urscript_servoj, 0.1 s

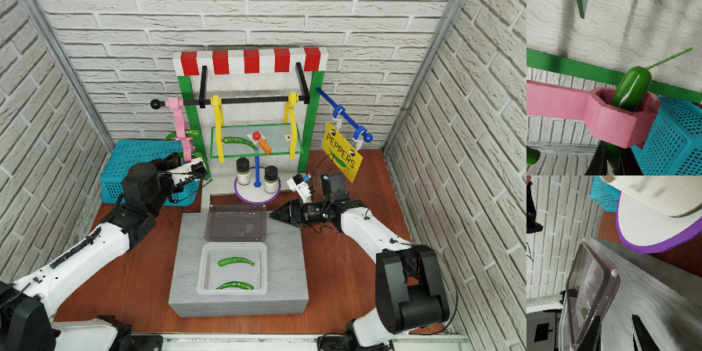R joints 10 88 54 -20 -60 19, 313 -99 181, 13 91 -40, 30 -42 -85, 27. L joints -22 75 52 13 -15 69, 420 182 306, 98 -11 -17, -19 -29 -94, 10. Camera -115 -57 903, 62 0 -78, 0 -100 1
servoj([0.1805, 1.5364, 0.9497, -0.3460, -1.0514, 0.3257]) # right
rq_move(180) # right
servoj([-0.3801, 1.3118, 0.9133, 0.2267, -0.2640, 1.2116]) # left
rq_move(227) # left

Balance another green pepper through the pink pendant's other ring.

rq_move(178) # right
servoj([-0.3845, 1.3336, 0.9105, 0.2324, -0.2666, 1.2098]) # left
rq_move(238) # left
